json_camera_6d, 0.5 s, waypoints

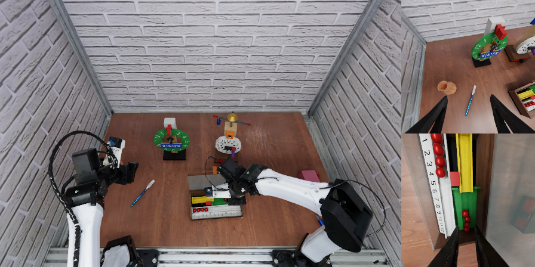R 114 251 847, -18 47 86, -7 -88 47, 26. L -266 108 752, 17 -21 96, 98 15 -14, 72. Camera 896, 0 -62 -79
{"right": {"position": [0.114, 0.251, 0.847], "rotation": [-0.982, -0.025, -0.190, -0.069, -0.880, 0.470], "gripper": 0.026}, "left": {"position": [-0.266, 0.108, 0.752], "rotation": [0.119, -0.966, -0.228, 0.978, 0.154, -0.144], "gripper": 0.072}}

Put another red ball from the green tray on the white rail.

{"right": {"position": [0.106, 0.273, 0.883], "rotation": [-0.982, -0.024, -0.185, -0.067, -0.880, 0.470], "gripper": 0.025}, "left": {"position": [-0.266, 0.108, 0.752], "rotation": [0.119, -0.966, -0.228, 0.977, 0.155, -0.144], "gripper": 0.072}}
